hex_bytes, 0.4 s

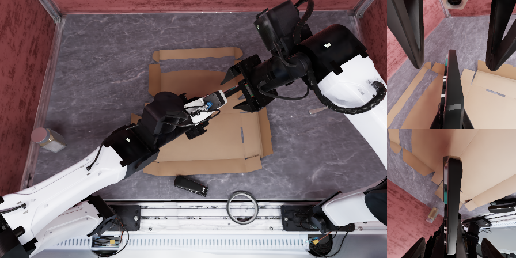R 82 534 262, -55 83 6, 49 38 -79, 60. L 33 580 256, 68 44 59, 49 32 -81, 17. Camera 786, -1 95 31, 100 2 0

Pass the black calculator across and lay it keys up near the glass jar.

7779498657748546625B96876028428F8770922FFF
